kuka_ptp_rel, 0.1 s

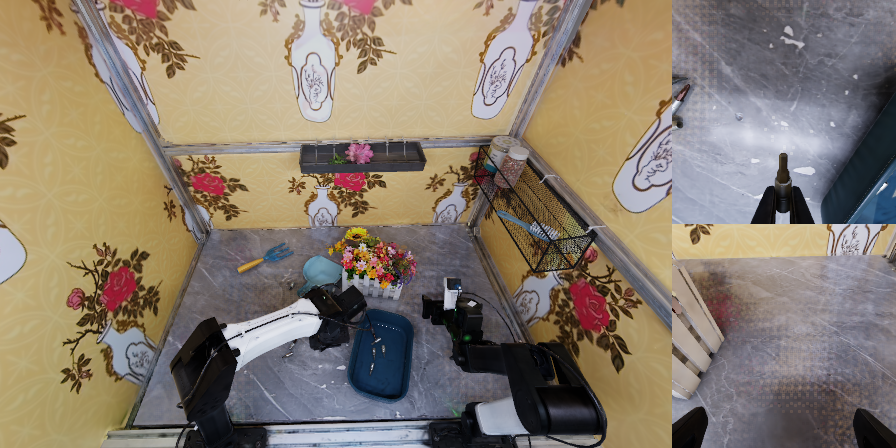R joints -1 84 14 43 -2 2, 350 -307 83, 90 1 -43, 0 -100 -3, 93. L joints -54 102 76 -59 -8 -60, 223 44 99, 17 2 -99, 13 -99 0, 9. Camera -104 13 892, 70 0 -71, -2 -100 -2

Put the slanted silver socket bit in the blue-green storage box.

L: PTP_REL {A1 -1.71, A2 2.25, A3 3.16, A4 -1.08, A5 -0.09, A6 -1.71}
L: GRIP(0.0)
